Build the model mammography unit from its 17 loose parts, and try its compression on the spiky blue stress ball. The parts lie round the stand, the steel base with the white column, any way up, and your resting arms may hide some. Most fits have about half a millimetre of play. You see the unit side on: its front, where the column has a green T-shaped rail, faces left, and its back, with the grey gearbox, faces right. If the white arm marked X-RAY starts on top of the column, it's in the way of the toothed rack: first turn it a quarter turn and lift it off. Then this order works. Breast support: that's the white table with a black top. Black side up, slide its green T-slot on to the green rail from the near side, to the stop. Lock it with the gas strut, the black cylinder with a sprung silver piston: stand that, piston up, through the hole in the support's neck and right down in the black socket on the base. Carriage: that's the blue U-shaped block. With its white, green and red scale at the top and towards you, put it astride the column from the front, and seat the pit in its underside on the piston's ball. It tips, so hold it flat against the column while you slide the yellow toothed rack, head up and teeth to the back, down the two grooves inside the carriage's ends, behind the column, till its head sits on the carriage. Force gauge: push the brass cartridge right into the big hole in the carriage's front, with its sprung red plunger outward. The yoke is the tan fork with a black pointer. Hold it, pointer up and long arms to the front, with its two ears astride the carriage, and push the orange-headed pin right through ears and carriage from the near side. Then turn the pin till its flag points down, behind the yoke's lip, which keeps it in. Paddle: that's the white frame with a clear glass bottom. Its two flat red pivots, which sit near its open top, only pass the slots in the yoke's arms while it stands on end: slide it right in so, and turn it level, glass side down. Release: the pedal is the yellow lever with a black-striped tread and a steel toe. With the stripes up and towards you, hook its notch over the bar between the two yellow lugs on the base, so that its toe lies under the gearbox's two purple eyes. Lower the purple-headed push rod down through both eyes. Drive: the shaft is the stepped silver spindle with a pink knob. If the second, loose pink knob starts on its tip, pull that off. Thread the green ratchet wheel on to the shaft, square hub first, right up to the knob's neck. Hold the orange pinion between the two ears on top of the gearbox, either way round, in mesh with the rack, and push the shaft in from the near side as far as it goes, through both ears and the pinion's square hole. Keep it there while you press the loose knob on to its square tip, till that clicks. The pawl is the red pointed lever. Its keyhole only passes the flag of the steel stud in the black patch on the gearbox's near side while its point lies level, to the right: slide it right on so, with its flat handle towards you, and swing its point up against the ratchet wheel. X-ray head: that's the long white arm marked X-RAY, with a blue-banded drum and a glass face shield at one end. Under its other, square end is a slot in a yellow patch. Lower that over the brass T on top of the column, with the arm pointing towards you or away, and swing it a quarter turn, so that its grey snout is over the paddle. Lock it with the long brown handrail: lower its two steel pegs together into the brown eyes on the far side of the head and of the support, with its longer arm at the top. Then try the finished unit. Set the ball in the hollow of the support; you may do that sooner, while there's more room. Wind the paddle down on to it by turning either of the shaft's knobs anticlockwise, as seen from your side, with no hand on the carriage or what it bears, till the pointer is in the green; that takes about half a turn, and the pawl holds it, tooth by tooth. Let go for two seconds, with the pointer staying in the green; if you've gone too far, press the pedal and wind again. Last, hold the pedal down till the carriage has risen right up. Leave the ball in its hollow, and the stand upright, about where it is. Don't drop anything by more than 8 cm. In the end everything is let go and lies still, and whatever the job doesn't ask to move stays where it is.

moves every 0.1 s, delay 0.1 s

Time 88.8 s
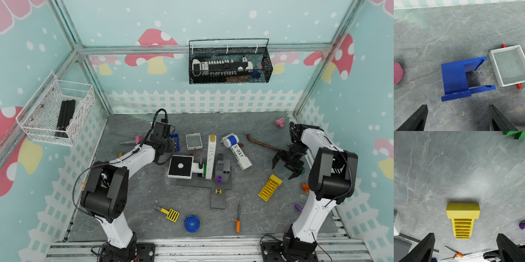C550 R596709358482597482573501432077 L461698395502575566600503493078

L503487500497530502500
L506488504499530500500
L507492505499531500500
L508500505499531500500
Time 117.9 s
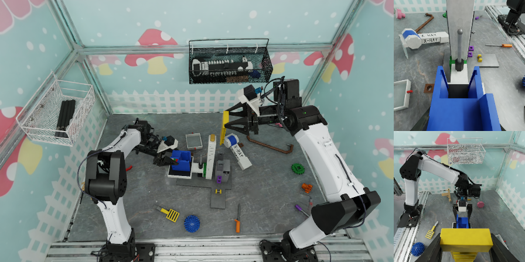C550 R522619361404526509509500600055 L479687366588547493492500400056

L500501499500500501460
L500489500
L500478500
L500478500
L501479501
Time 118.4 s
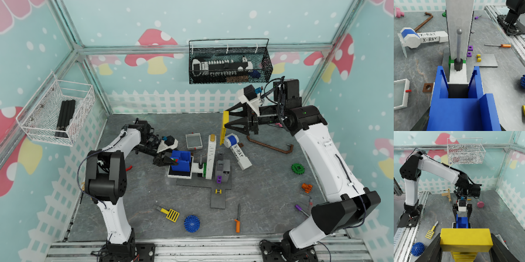C550 R522619361404526509509500600055 L479686366587548492492498400056

L501482502
L502484502503500499490
L502483503504500498490
L502483504504500498490
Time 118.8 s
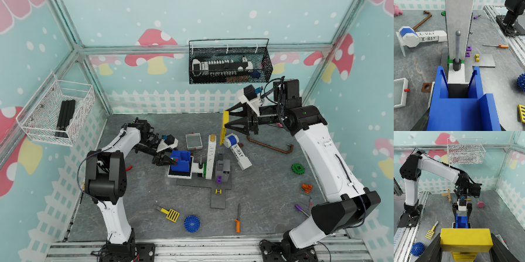C550 R522619361404526509509500600055 L479685365587549492492497400056

L502484503504500498490
L502487502503500498490
L502491500
L502495500
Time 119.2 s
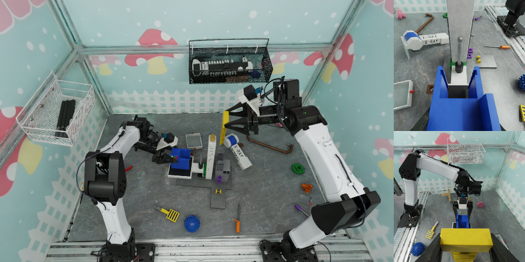C550 R522619361404526509509500600055 L479682366587549493492500400056

L502498500
L501498500
hold
hold
hold
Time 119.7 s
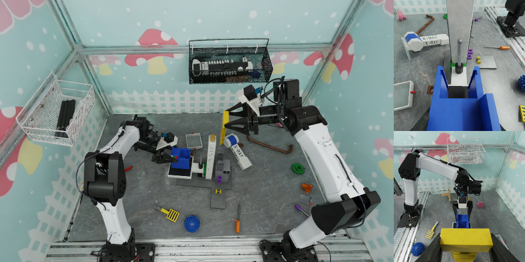C550 R522619361404526509509500600055 L479682366587548493492500400056

hold
hold
hold
hold
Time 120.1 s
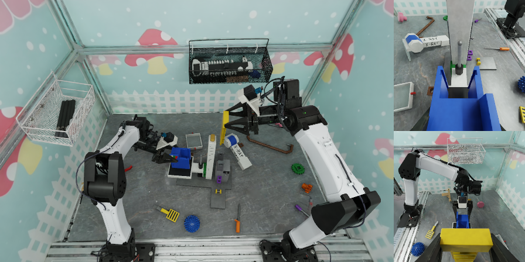C550 R522619361404526509509500600055 L479681366588548493492500400056

L507478498500501501490
L513456495500502502490
L523439494
L532436490500500502490
L529459488496498502490
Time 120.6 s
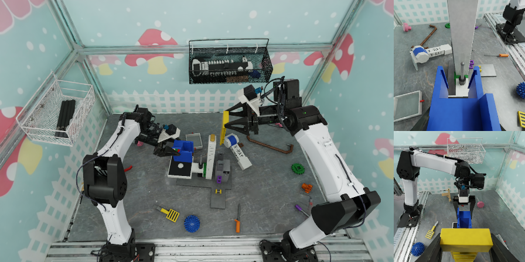C550 R522619361404526509509500600055 L484667367588547494490505401056

L520483492494497503490
L512501499494496503490
L508507505496496503490
L508507507499497503490
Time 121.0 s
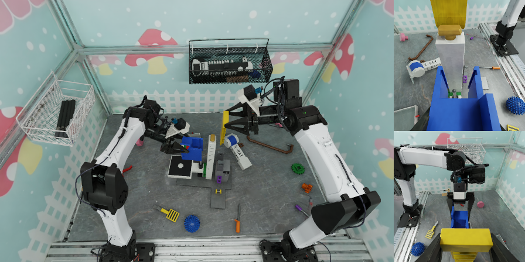C550 R522619361404526509509500600055 L492657362588547491490500400056

L508506506500498503490
L509506505501498503490
L508506505502498503490
L505506506503498503490
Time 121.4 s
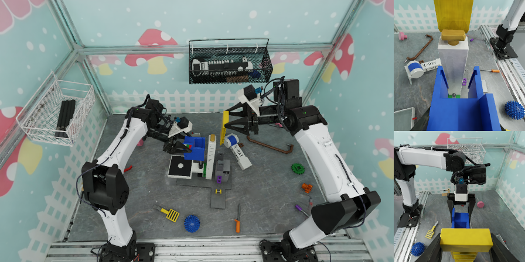C550 R522619361404526509509500600055 L494657362588546491491497400056

L502507506503498503490
L500508506503498503490
L499509506503498503490
L499508506503499503490
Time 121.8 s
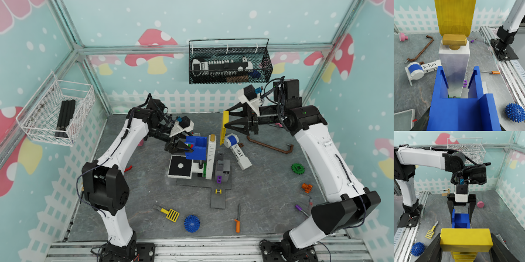C550 R522619361404526509509500600055 L496657362588546491492497400056

L499508506503499503490
L499507505503499503490
L499506504503499503490
L500504502
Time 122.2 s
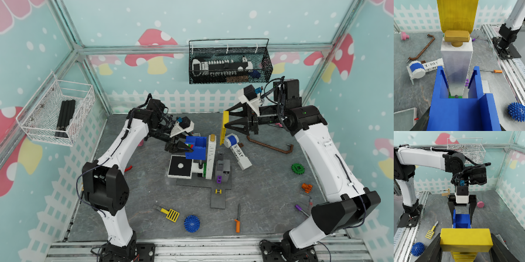C550 R522619361404526509509500600055 L495658363588548493493499400056

hold
hold
hold
hold
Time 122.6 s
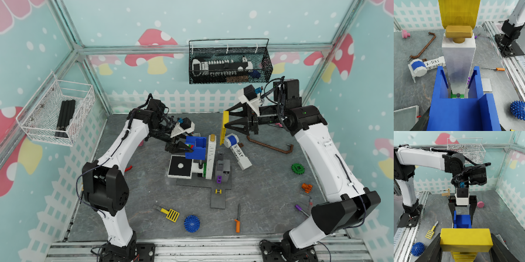C550 R522619361404526509509500600055 L495659364587549494493500400056

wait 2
L502501499
L504501499
L504501499
L503500500
hold
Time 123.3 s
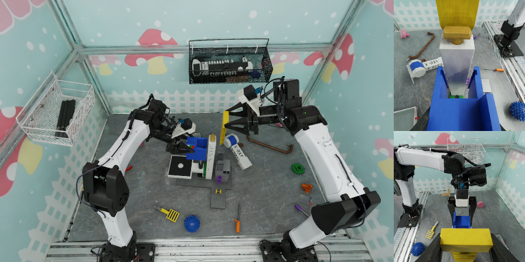C550 R522619361404526509509500600055 L496659363587549493493500400056

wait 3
L499499502
L497499503
L498499503
L498499502
L499499502
L499499502
L499499502
L499499502
L500498502
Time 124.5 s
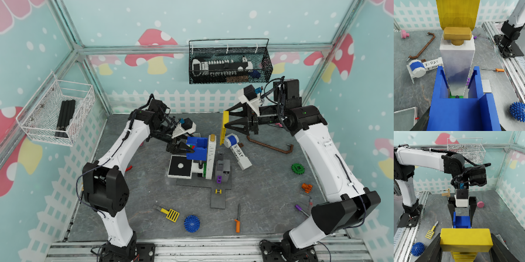C550 R522619361404526509509500600055 L496659363587549494493500400056

L500499502
L500502502
L500504502
L500504502
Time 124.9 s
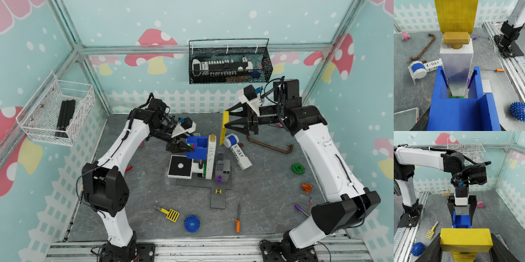C550 R522619361404526509509500600055 L497658363587549494492501400056

L500503502
L500502501
hold
hold
